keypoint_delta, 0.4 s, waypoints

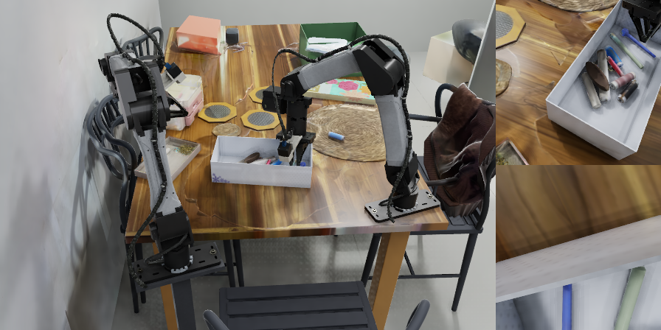R 130 822 1121, -1 97 -24, -92 9 38, 18. L -186 668 1151, 79 55 28, 39 -10 -91, 20. Camera 873, 0 60 80, 100 1 0

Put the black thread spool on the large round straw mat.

R444423495501500503491499502 L500500500502499496498500504
